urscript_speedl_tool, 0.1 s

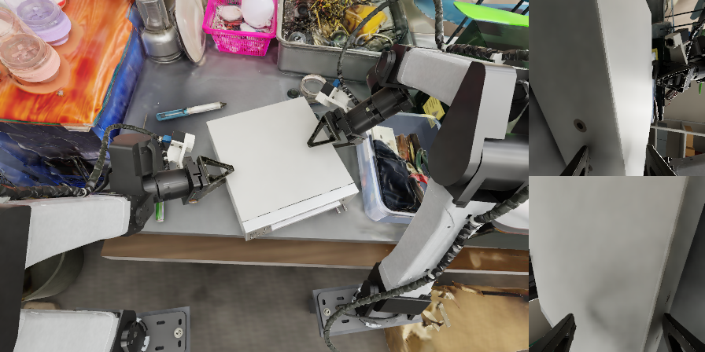R 164 503 338, -64 75 -14, 68 64 36, 80. L -56 505 250, 84 37 39, 39 -92 3, 52. Camera 585, 5 89 44, 100 -6 0

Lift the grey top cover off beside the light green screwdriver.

speedl(in_tool([0.001, -0.006, -0.012, 0.00, 0.00, 0.00]), a=5) # right
rq_move(37) # right
speedl(in_tool([0.002, 0.009, -0.004, 0.03, 0.02, -0.01]), a=5) # left
rq_move(112) # left
